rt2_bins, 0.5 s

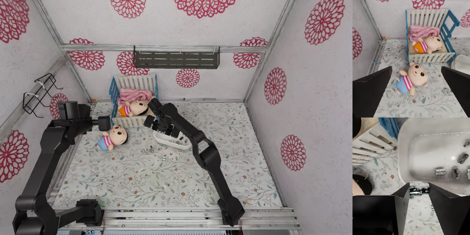R 398 17 118, 23 18 -96, -28 -93 -25, 26. L 348 303 287, 77 -1 -63, -1 -100 1, 86. Camera -126 -65 881, 63 0 -77, -1 -100 0

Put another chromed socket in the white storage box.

0 145 129 65 122 134 130 255 128 128 128 128 128 128 0
